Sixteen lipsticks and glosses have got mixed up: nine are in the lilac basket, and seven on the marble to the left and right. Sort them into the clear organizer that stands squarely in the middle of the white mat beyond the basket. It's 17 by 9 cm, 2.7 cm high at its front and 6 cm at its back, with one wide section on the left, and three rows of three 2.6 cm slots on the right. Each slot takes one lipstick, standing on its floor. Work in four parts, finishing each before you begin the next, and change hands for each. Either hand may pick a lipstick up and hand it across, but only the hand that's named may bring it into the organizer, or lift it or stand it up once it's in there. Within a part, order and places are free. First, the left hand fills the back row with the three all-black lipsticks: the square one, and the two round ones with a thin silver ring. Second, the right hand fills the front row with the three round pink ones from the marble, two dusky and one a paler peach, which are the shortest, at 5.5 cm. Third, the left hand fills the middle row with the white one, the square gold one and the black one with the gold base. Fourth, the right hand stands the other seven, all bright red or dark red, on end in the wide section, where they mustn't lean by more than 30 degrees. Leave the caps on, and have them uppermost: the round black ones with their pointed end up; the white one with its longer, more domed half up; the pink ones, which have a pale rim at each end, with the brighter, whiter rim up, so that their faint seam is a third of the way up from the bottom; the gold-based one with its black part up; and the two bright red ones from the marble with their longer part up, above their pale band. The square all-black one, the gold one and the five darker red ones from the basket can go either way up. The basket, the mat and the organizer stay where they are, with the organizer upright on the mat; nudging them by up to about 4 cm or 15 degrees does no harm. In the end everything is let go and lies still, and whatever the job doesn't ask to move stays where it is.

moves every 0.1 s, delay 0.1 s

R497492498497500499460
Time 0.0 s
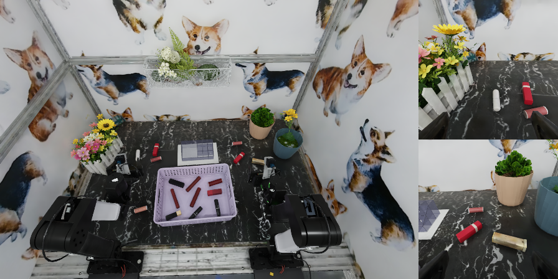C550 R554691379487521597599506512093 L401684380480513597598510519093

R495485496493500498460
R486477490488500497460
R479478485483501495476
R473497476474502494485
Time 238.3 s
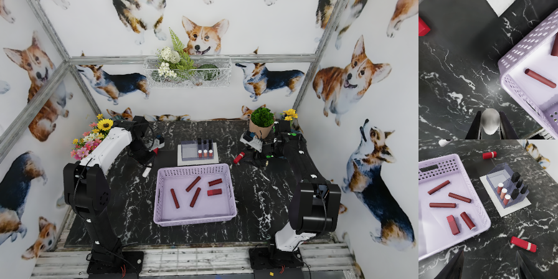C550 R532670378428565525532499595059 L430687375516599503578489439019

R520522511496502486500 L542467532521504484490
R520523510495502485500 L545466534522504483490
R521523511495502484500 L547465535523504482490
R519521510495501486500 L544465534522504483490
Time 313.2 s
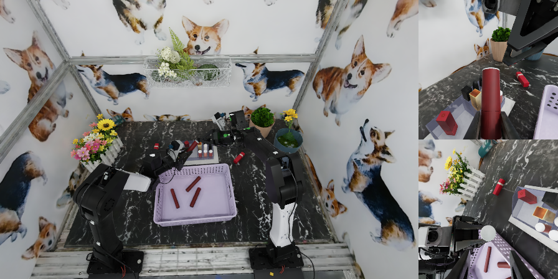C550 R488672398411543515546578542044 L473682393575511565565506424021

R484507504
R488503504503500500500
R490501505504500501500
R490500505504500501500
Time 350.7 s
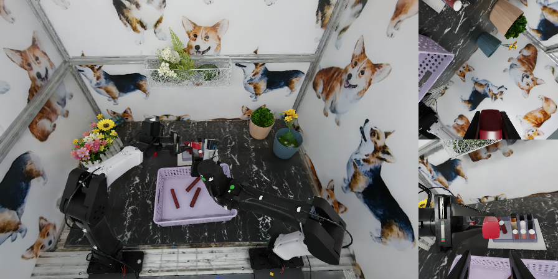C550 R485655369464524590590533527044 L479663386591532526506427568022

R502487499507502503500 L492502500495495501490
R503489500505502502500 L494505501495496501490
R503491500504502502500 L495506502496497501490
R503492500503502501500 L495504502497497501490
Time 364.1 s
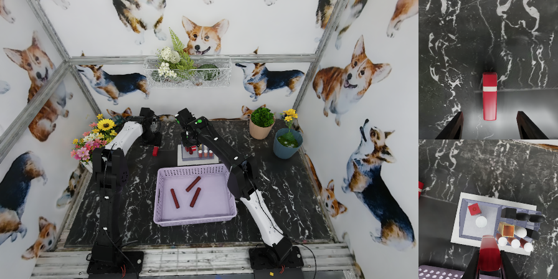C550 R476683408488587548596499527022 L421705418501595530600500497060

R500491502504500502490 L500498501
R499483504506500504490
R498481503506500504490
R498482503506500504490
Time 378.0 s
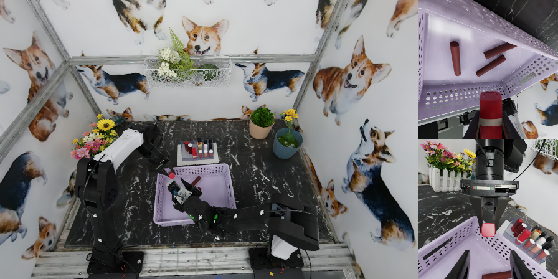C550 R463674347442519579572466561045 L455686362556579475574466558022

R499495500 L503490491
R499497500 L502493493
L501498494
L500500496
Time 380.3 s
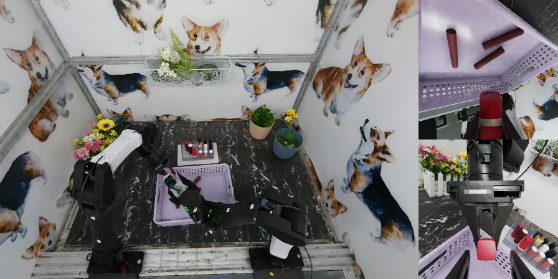C550 R459674353443517580573467559045 L456683359558577474573466560022

R492504505
R493503505
R493503505
R494502505
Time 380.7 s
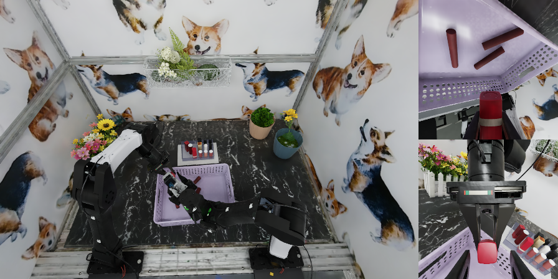C550 R459674354443517580573467560045 L456683359558577474573466560022

R494503505
R496502504
R497502501
R499502500
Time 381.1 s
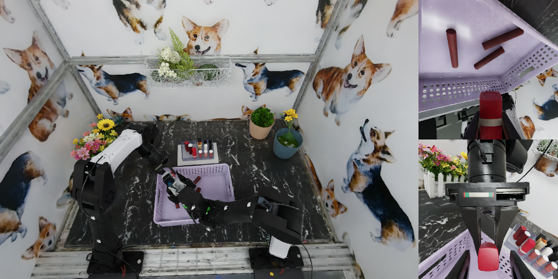C550 R457674355442518580573467560045 L456683359558577474573466560022

hold
hold
hold
R500501500499501500468
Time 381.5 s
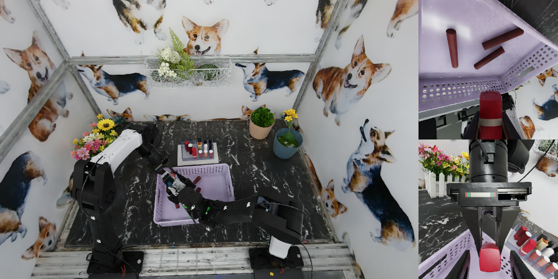C550 R457674355442518579572467561045 L456683359558577474573466560022

R500501500499501500468
R500501500499501500483
R501501500500501500491
R501501500500501500491
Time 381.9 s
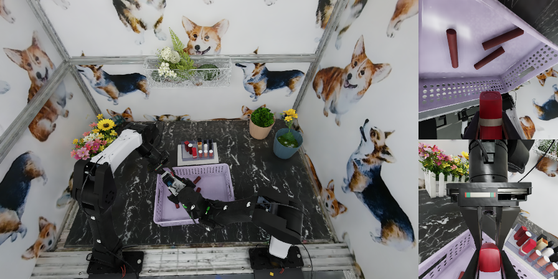C550 R457674355442518579572467561022 L456683359558577474573466560022

R501501500500501500491
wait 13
L500500500500500500518
L500500500500500500518
L500500500500500500513
R498499498
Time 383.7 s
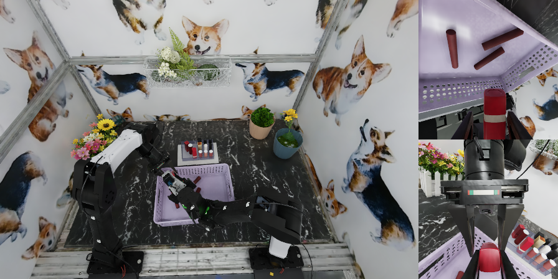C550 R458675356444518581574467558022 L456683359558577474573465559039

R497499498500497500490
R497499497500497500490
R496499497500497500490
R497499497500497500490
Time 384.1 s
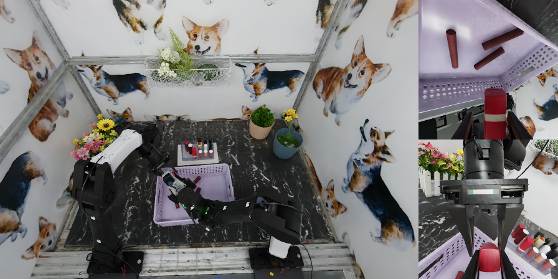C550 R458675355444518581574467558022 L456683359558577474573465559039

R498498499 L497498502
R499499499 L493495504
R499498499 L489490506
R500498500 L485486508
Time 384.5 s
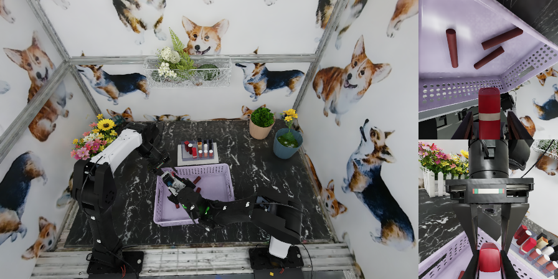C550 R457675355442518580573467560022 L456682359558577474573465559039

R501498500 L485489507
L486492504
R502498509497502500490 L485493500499501502500
R503498517493504500490 L483492498502501502500
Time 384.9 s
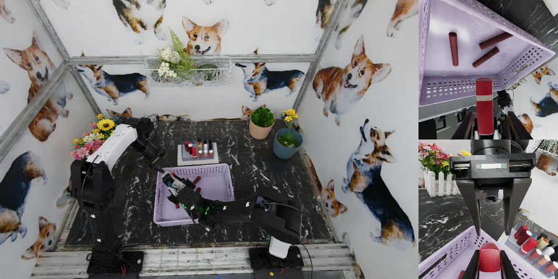C550 R457675355442519579572467561022 L453677363559577476572463559039

R504494531489507500490 L481490496505501502500
R503489539485509501490 L480486495507501502500
R504490542482511501490 L481483492509501501500
R505497541480511500490 L481483489509501501500
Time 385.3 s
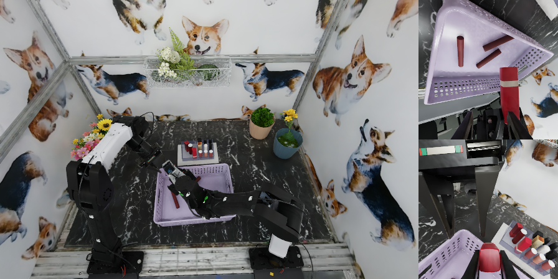C550 R458672365448526582577472557022 L448675363558579479572462558039

R505508527482508498490 L485489490506501501500
R505517527481509497490 L486491491507501502500
R506520530479511496490 L485492490507501502500
R503516524483509497490 L488494492506501501500
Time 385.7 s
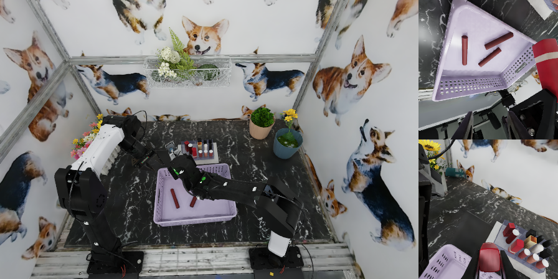C550 R460668377456537582583482553022 L444671360558580484572459556039

R507511528483511498490 L486491493508501501500
R509512530481513498490 L486491492509501501500
R507512538479515499490 L484492488510501501500
R510515540478517499490 L484490487511501501500
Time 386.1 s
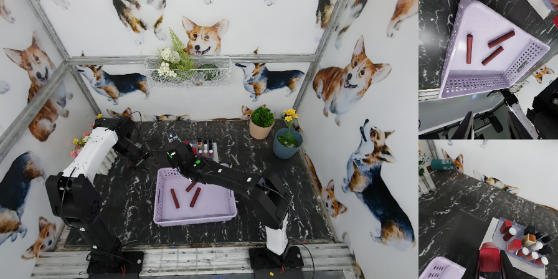C550 R460667388465549580589489545022 L440669357558581489572456554039

R514523536477518498490 L484490488512502502500
R513528530478518498490 L485491489511502502500
R512529517482513497490 L488495493509502502500
R511532510483512497490 L490497494507501501500
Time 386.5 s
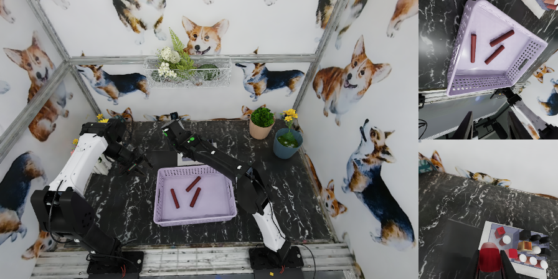C550 R461667403477561576595498531022 L436665352557582496573452549039

R510532506485511497490 L491498495507501501500
R507527509487511498490 L490498495507501501500
R508527508489510498490 L491496496507501501500
R509523504491508497490 L493497499506501501500
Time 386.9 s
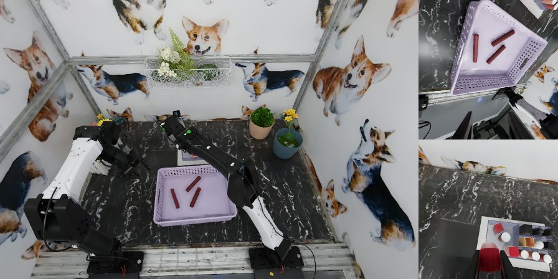C550 R462672406483569571597501523022 L434664350557582499573451548039

R509521500493506497490 L493498498506501501500
R506519498495504498490 L493498497505501501500
R504517499497503498490 L491497496506501501500
R503517500498502498490 L492496497506501501500
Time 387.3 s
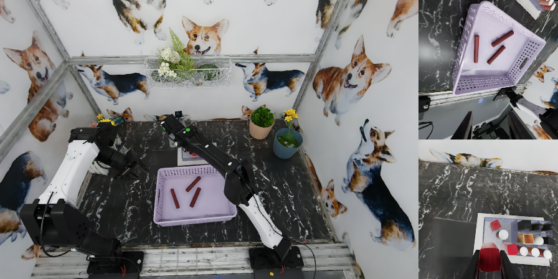C550 R464676407487573567598501517022 L433663349557582502573449546039

R503517501498502499490 L492497496505501502500
R501515502 L492497496505501502500
R500509503 L493498496504501501500
R500504503 L495499497503501501500
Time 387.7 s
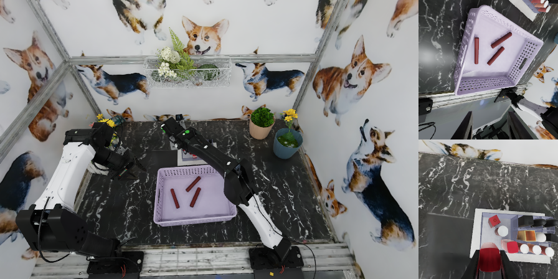C550 R464680406489575565599499517022 L431661348556582506573447543039

R501503503 L497500498
R501503503 L498501498
R501501503 L498501498
R501500503 L498501498
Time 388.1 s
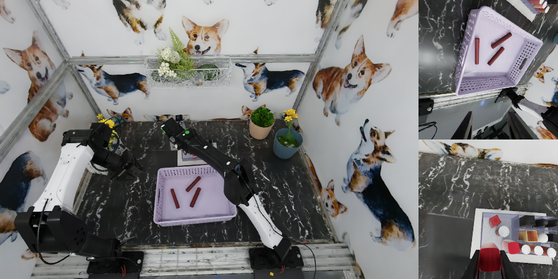C550 R464681406489575565599500517022 L431661347556582506573447543039

R501500503 L498500499
R501500502 L498500500
R501501502
hold
